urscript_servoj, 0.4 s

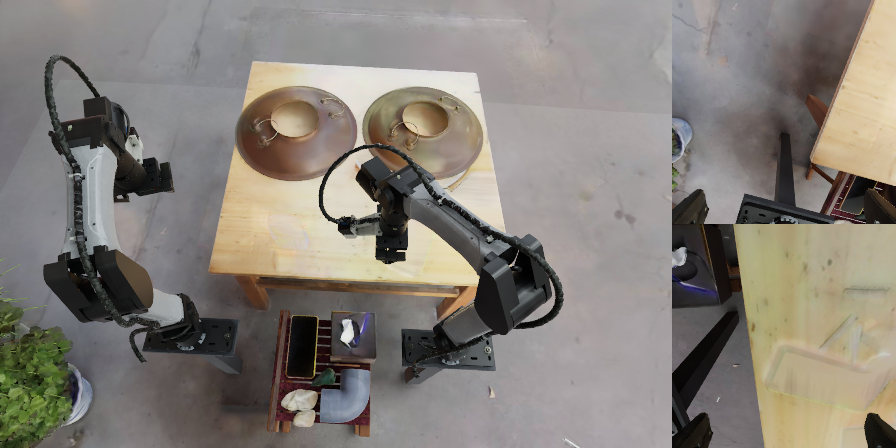R joints 37 86 70 -73 2 -52, 206 -148 610, 2 -2 -100, 100 -1 2, 90. L joints 18 80 86 -84 0 0, 250 379 705, 19 6 -98, 30 -95 0, 92. Camera -193 -42 1437, 47 2 -88, 5 -100 1
servoj([0.6527, 1.4929, 1.2175, -1.2827, 0.0287, -0.9009]) # right
rq_move(9) # right
servoj([0.3068, 1.4006, 1.4996, -1.4686, 0.0009, -0.0023]) # left
rq_move(2) # left

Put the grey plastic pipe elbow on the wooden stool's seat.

servoj([0.6447, 1.4878, 1.2309, -1.3140, 0.0040, -0.9183]) # right
rq_move(8) # right
rq_move(1) # left
